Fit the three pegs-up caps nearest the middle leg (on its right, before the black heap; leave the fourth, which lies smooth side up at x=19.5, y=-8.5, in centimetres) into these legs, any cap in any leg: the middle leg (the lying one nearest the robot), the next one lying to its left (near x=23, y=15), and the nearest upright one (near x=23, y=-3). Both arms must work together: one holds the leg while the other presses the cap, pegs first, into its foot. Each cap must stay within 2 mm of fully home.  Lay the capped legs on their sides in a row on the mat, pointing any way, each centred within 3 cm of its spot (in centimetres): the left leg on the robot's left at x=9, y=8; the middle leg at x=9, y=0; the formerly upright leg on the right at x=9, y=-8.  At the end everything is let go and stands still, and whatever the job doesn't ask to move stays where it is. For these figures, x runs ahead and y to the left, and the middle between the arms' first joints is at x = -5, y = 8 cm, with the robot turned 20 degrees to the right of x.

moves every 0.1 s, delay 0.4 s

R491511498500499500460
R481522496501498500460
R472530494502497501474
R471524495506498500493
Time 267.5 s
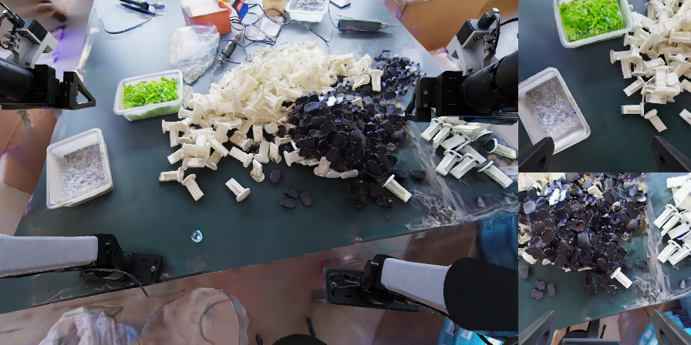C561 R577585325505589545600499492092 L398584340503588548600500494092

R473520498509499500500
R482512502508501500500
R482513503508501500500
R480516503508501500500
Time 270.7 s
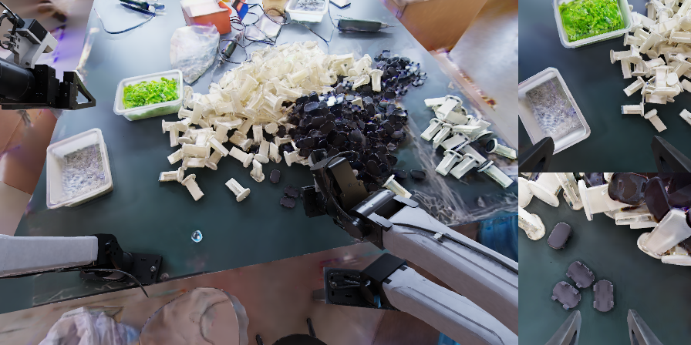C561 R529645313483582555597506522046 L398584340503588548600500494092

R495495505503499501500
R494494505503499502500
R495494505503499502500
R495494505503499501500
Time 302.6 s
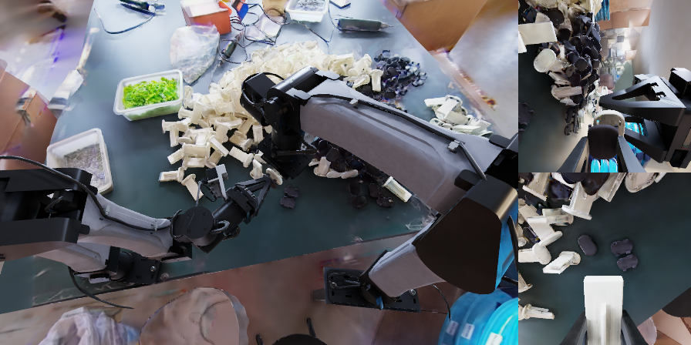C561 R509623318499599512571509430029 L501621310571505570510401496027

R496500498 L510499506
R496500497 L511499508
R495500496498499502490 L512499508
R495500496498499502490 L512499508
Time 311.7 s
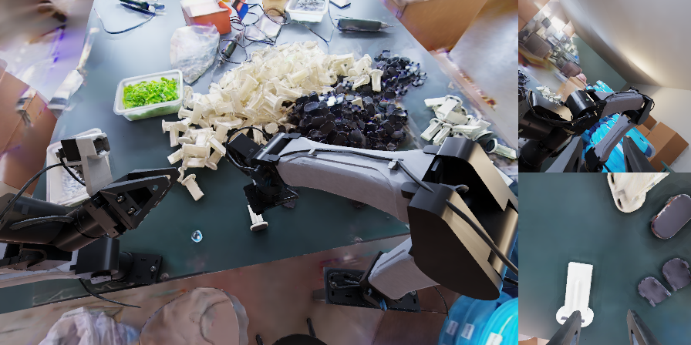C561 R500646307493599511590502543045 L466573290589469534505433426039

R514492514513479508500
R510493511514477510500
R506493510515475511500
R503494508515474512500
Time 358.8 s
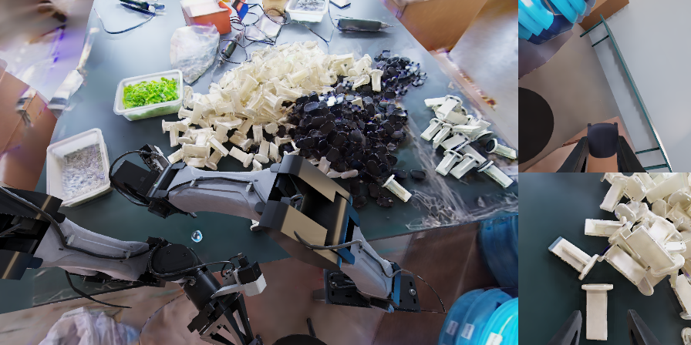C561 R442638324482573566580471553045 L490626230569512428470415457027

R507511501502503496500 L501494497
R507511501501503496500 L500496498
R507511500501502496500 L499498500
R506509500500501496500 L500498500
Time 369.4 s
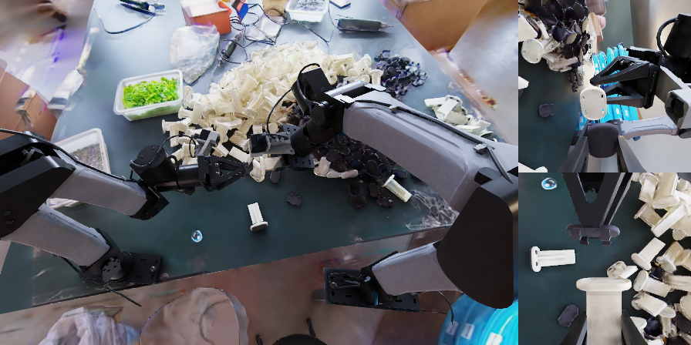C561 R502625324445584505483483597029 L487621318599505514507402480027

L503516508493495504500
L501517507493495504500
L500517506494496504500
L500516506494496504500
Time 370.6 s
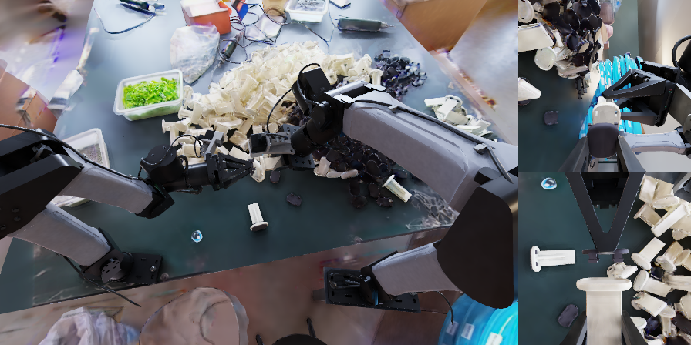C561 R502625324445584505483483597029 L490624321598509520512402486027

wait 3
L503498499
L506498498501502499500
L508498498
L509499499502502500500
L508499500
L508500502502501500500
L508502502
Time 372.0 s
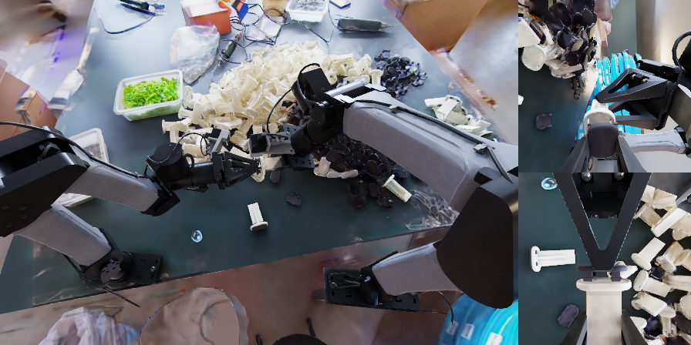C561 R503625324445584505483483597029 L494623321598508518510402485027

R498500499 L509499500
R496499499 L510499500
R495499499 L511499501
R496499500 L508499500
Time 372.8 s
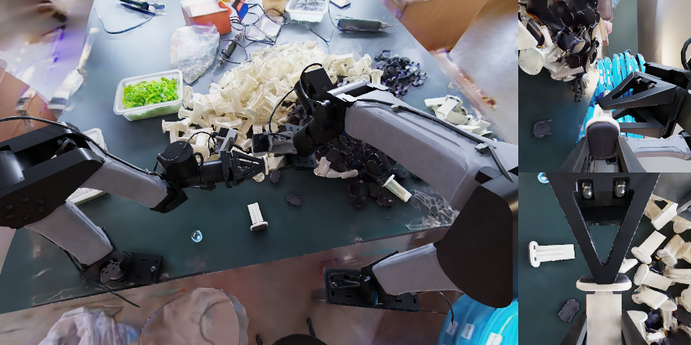C561 R505625325448585506485484598029 L498624323598508517511402486027

R493497498500498503490 L505497499
R493497498500498503490 L505497499
R493497498500498503490 L505497499
R493497499500498503490 L502497498
R493497499500498503490 L500497497
R493497498500498503490 L497497497
R493497498500498503490 L494497496
R493498499500498503490 L492496496502501500514
R494498499500498503490 L490496495502501500513
R495498499 L487496495502501499508
R496499500 L486493495503501499500
R498499501 L481486491507500497500
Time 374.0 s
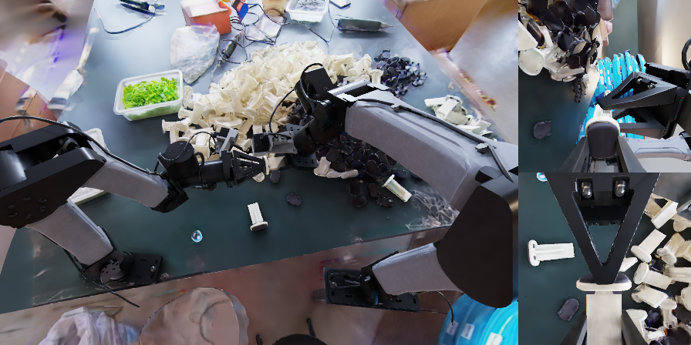C561 R505625325448585506485484598029 L498624323598509517511402486029

L475479489511499496500
R503501503 L474469483516497494500
R507503505501503497490 L474459480520495492500
R508504505501503496490 L479460482520495492500
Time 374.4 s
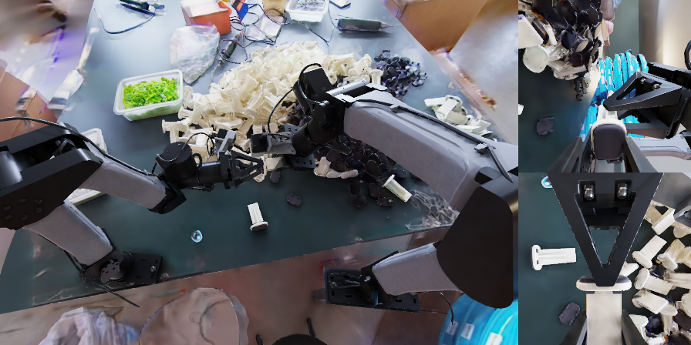C561 R503625324446584505484484597029 L497625322598509517512402486039

R508504505501503496490 L481460482521494492500
R507504504501502496490 L482462481521493493500
R507504503501502496490 L483468482518493495500
R506503503501502497490 L483469483518491496500
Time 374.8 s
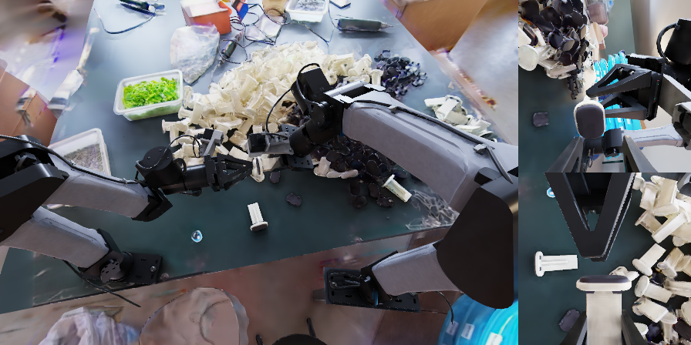C561 R501624323443582503482484597029 L490617317598503520508403477039

R505503502 L482474484517490498500
R503502501 L484484486514490500500
L483484487514489500500
L484486487514488501500
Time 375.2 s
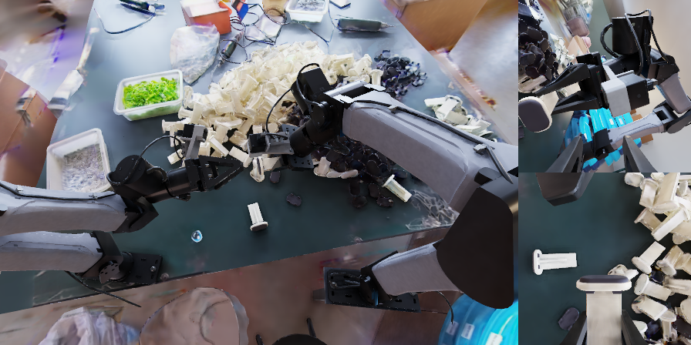C561 R502624324444583504483483597029 L486602311597489523499409458039

L485490489512489502500
R492503491499501500490 L484487489512489503500
R484506483498502500490 L485488489511488504500
R483508480498503500490 L487489490510490504500
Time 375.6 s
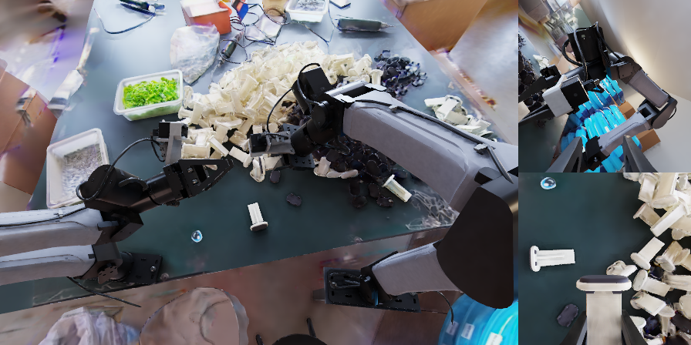C561 R503625324445584506483483597029 L483590304594477526496418444039

R477511474497504500490 L489486492509491504500
R473513475498506501490 L490485496507491504500
R469515473498507501490 L489481492507492503500
R477511482498506501490 L491487496505493503500
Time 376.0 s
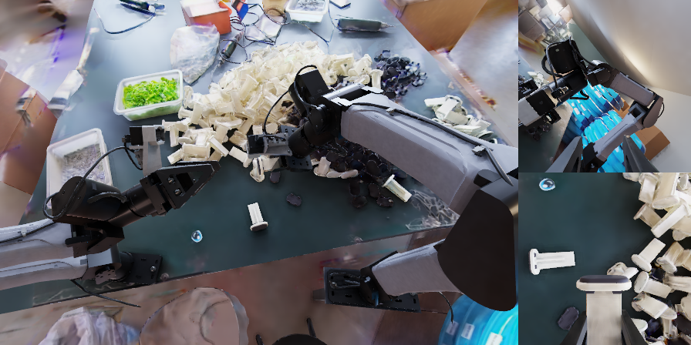C561 R500626322446584506484483597029 L478581297591470529496425434039

R477511486498507501490 L492491498504494503500
R474513486499508501490 L493494500503494504500
R475517483498508501490 L493494498503496503500
R474521480497508501490 L494495499503497502500
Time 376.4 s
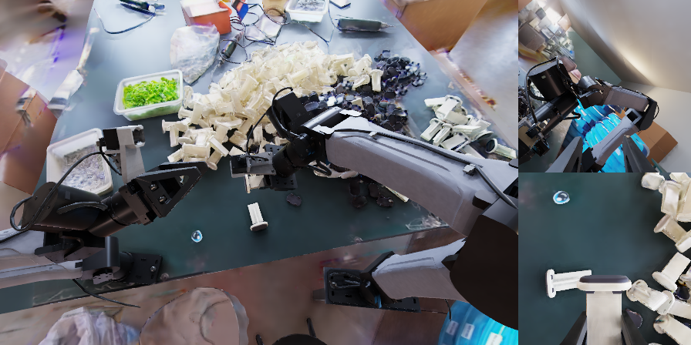C561 R492630313447585503485487598029 L475574293590468530499430429039

R473523484497510501490 L495497501503497501500
R472526484496510500490 L497499501502497502500
R473529485495511500490 L497498501502498501500
R478530489496512501490 L496497500
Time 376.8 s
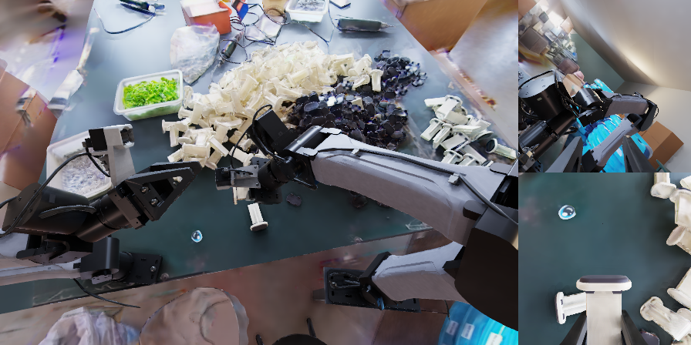C561 R485633307446584505489488599029 L474572292589469532502431428039

R482529491497513502490 L496496501
R484526493498512503490 L497496501
R485524495498511503490 L497496501
R488518498498508502490 L498497501
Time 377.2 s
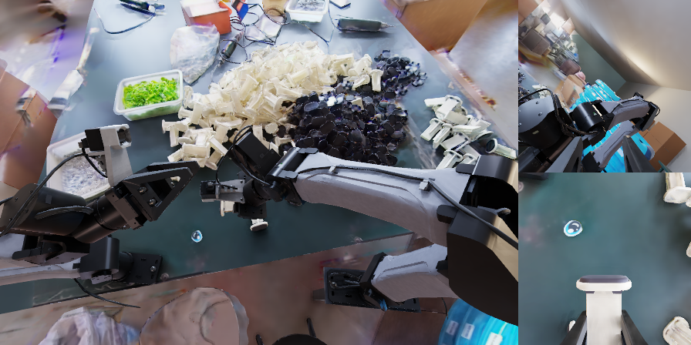C561 R477639301446584505496491600029 L473572292589470533504431427039

R490517498498507502490
R492517497498506501490
R494517496498504500490
R496518495498503498490
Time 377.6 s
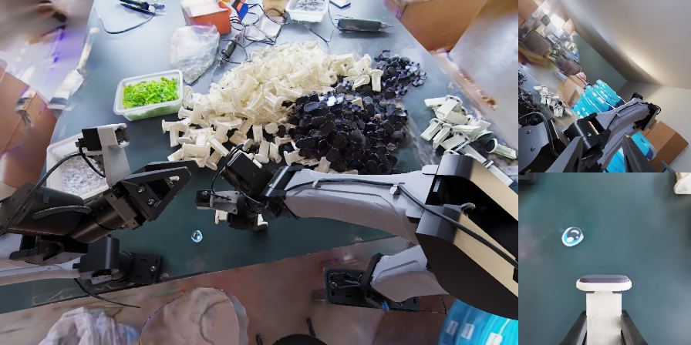C561 R473646298445583508506494600029 L473572292589470533505432426039

R498518496498503498490
R498518496498502497490
R499519496498502497490
R499519496498501496490
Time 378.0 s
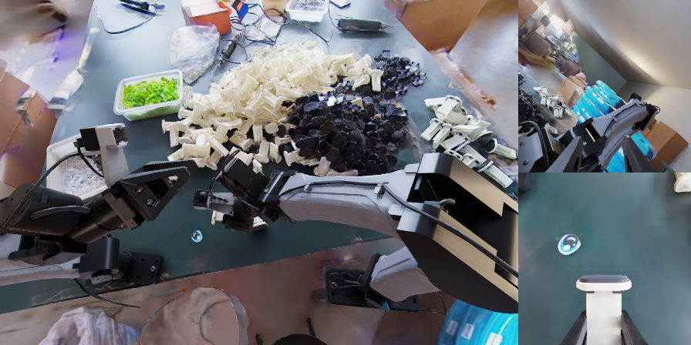C561 R470648298444582509511496599029 L473571292589469533504433426039

R498516496498501497490
R498512497
R498508498
R497507498
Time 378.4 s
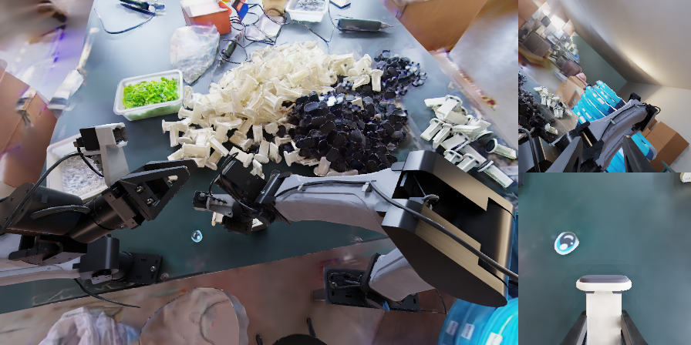C561 R470651298446584509512498599029 L473571292589469534505433426039

R497507498
R497507498
R498505498
R498503499
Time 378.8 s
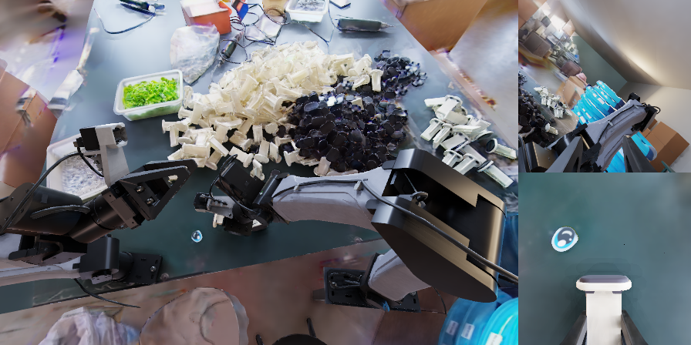C561 R470653298448585508513499599029 L473571292589469534505433426039

hold
hold
hold
hold
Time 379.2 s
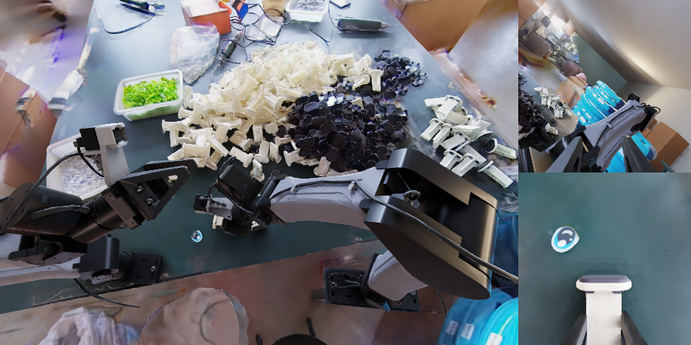C561 R470654297448585508513499599029 L473571292589469534505433426039

hold
hold
hold
hold
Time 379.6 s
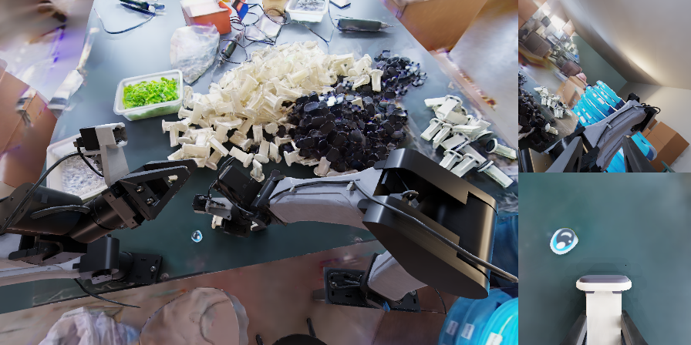C561 R469654297448585508513499599029 L473571292589469534505433426039

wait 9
R501501500500500500517
R501501500500500500517
R501500500500500500512
hold
hold
hold
R504487501
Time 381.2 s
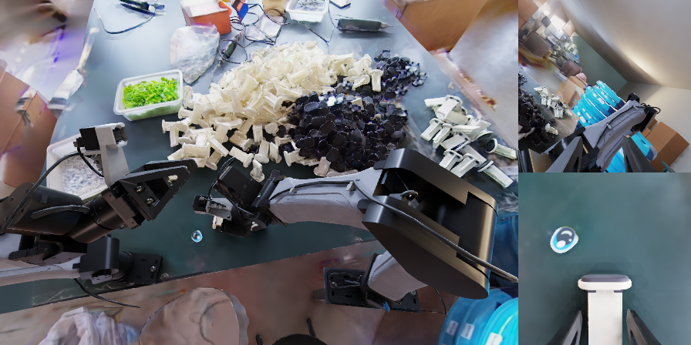C561 R470655297448585508513499599045 L473571292589469534505433426039

R508475501
R521468504
R531462507
R537463510
R543476506499499499500
R547488500498498497500
R544494497497498497500
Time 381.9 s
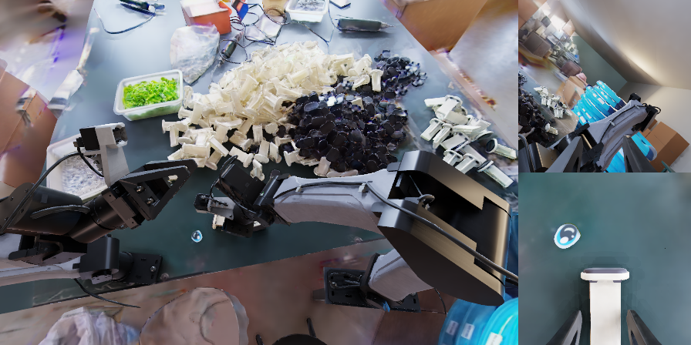C561 R472651298448585509514498599045 L473571292589469534505433426039

R543495499498500498500
R542494501499502500500
R531495497
R528495498499501500500
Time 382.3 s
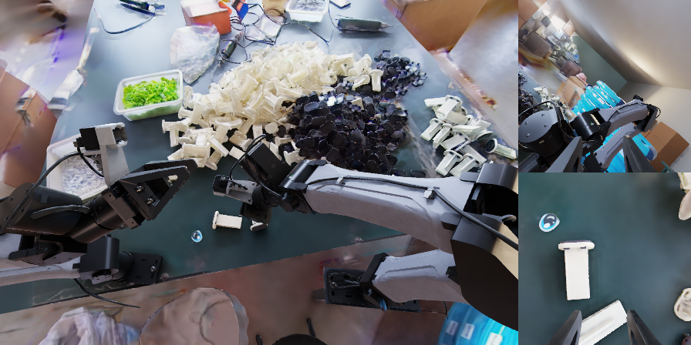C561 R484643304448584514520495598045 L473571292589469534505433426039

R528496499499502501500
R532498500499504501500
R533498501500506501500
R526498499501504501500
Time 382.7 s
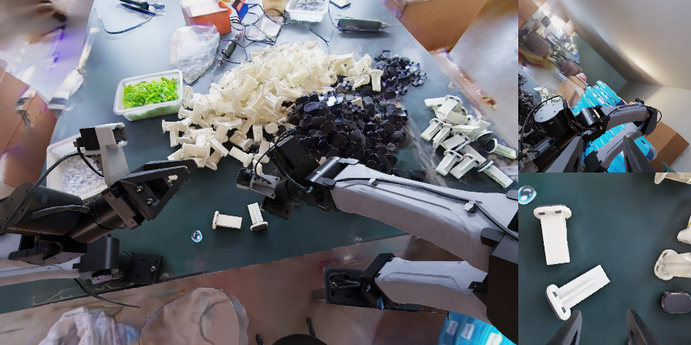C561 R496643308451585518526494596045 L473571292589469534505433426039

R523499498502503501500
R521500499503503502500
R519499501504504502500
R510496502504502503500
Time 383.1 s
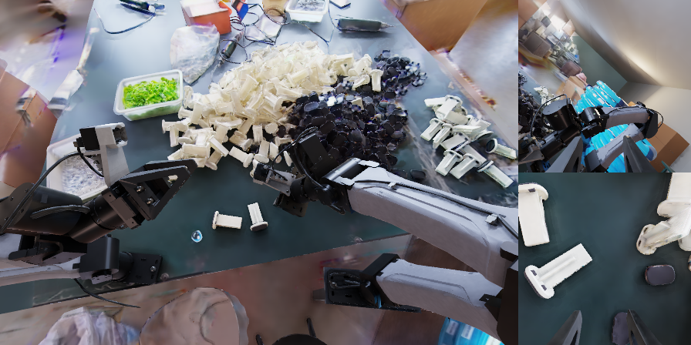C561 R505644310453585523534493594045 L473571292589469534505433426039

R506494505506502503500
R506494506506503503500
R506494506506503503500
R506494507505504502500
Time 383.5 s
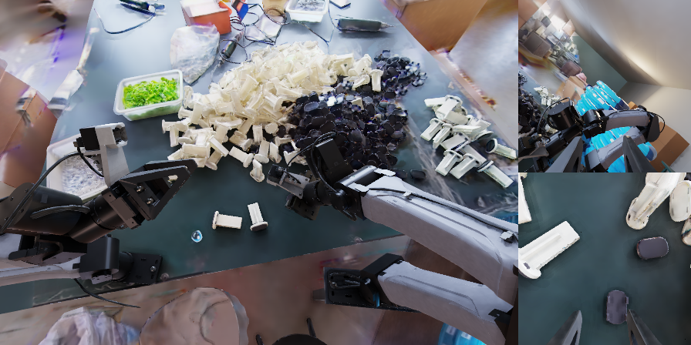C561 R514647310456586527541493591045 L473571292589469534505433426039

R506495508504505501500
R507496507503506501500
R507498507501506500500
R506500506500505500500
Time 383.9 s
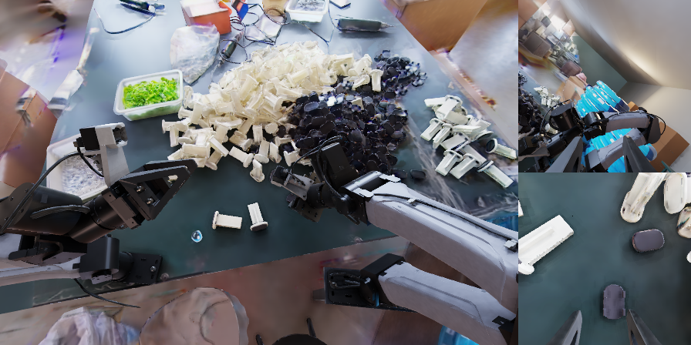C561 R516648310456585530544491589045 L473571292589469534505433426039

R505499506501504500500
R503498505501503500500
R503498504501503501500
R503498503
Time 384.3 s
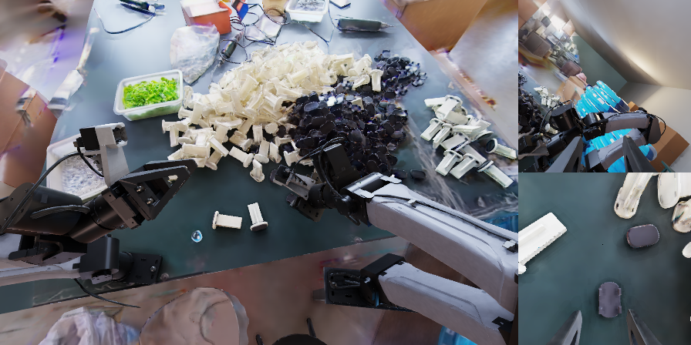C561 R517649311457585532547491588045 L473571292589469534505433426039

R502498503
R502498503
R501498502
R501498502
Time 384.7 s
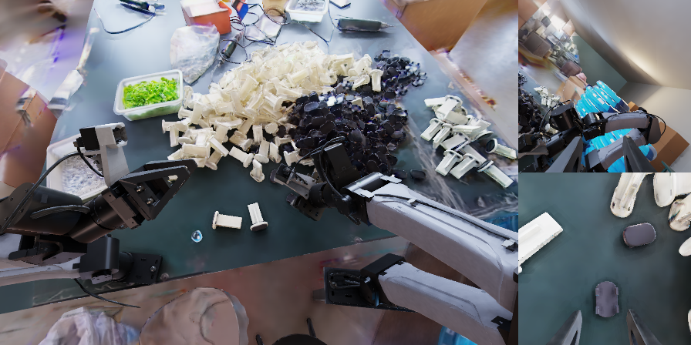C561 R518649312458585533548490587045 L473571292589469534505433426039

R501498501
hold
hold
hold
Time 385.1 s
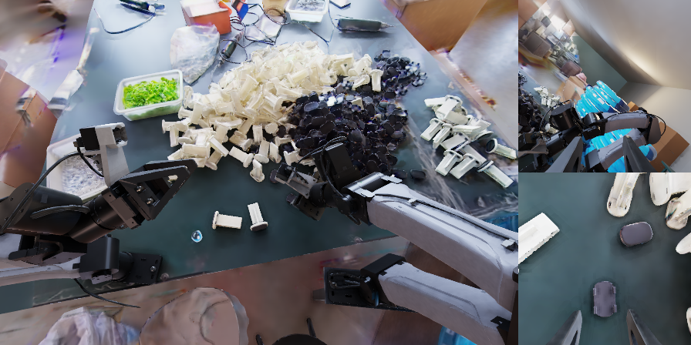C561 R518649312458585533549491586045 L473571292589469534505433426039

hold
hold
hold
hold
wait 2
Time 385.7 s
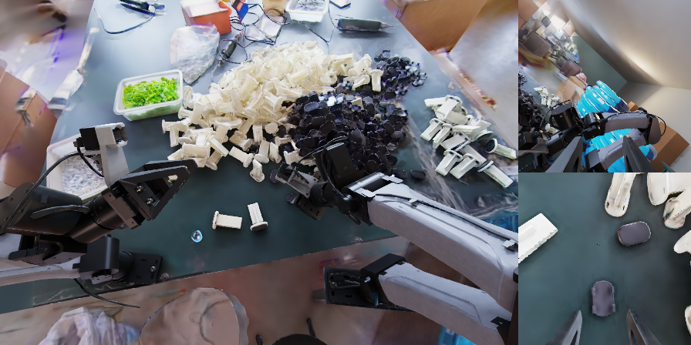C561 R518648313458584534550490586045 L473571292589469534505433426039

R500505500498499498500
R501510501496498496500
R501514501495497495500
R501515502494496495500
R500509504497496496500
R499505506498497497500
R498504506498497497500
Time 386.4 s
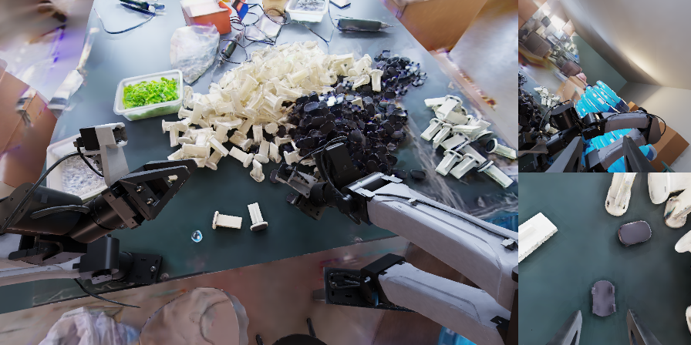C561 R518649313458585533550491586045 L473571292589469534505433426039

R497503507498497498500
R498504506498497497500
R498505505498497497500
R498503505498498498500
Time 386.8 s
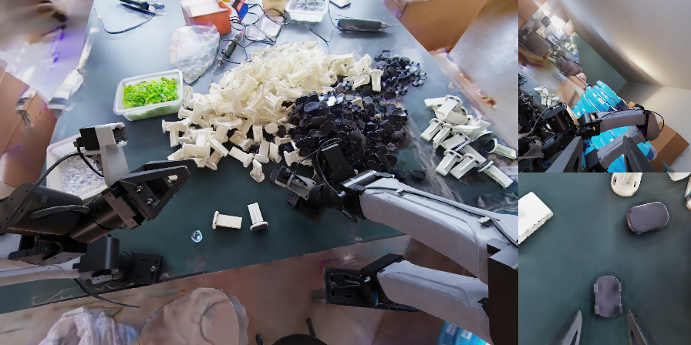C561 R520654311462588527549495587045 L473571292589469534505433426039

R498502505
R497499506
R497498506
R497498506
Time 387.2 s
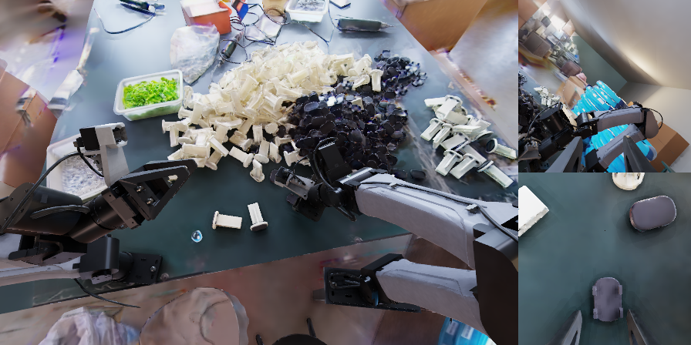C561 R520656311463590524548497587045 L473571292589469534505433426039

R498499506
R498500504
R500501501
hold
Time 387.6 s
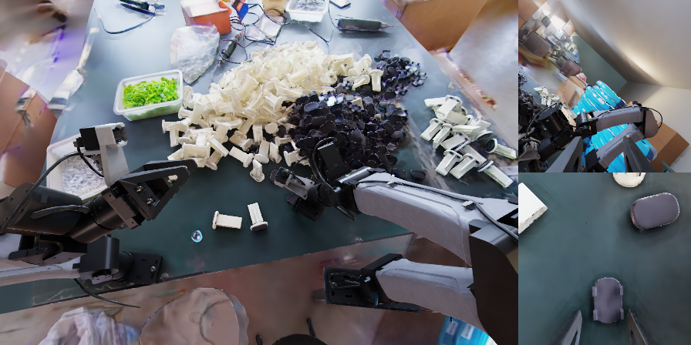C561 R520657312463590523548497587045 L473571292589469534505433426039

hold
hold
R501500499500500499477
R501500499500500499477
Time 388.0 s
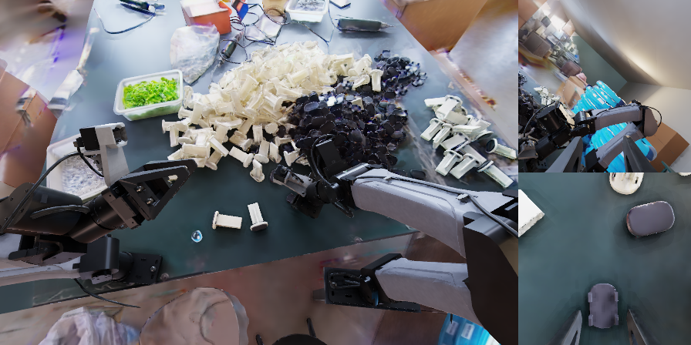C561 R519656313463590523547497588045 L473571292589469534505433426039

R501500499500500500488
R500500498
hold
hold
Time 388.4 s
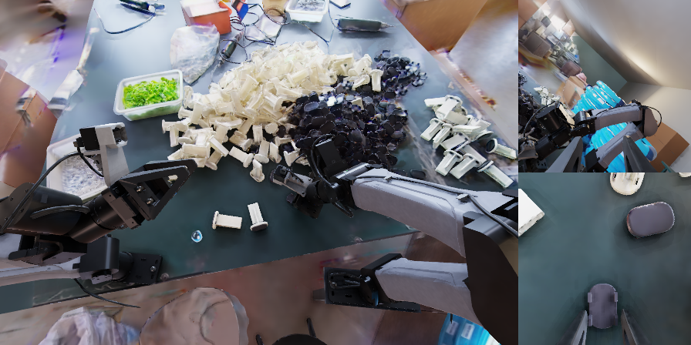C561 R519656313464590523547496588030 L473571292589469534505433426039

R501490498499500500506 L503504501
R501481497 L506508502
R500468496499500505500 L507512502
R499460495499500509500 L509518503
R496458492496499516500 L509524503
R492459487493497521500 L509526503
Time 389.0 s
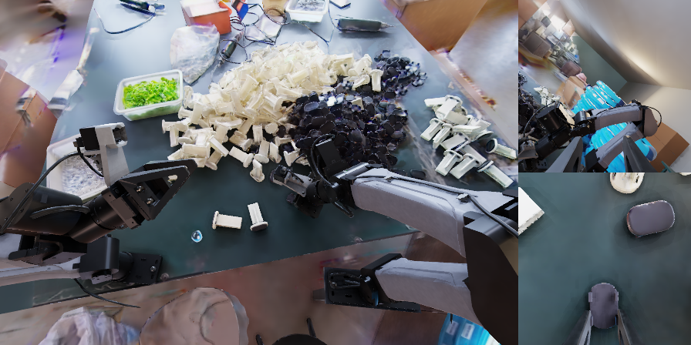C561 R519656313464591523547496588027 L473571292589469534504433426039

R487459484491496525500 L508525503
R483457482491495527500 L508524503
R480455482491495529500 L507523503
R479453482492495530500 L506522503
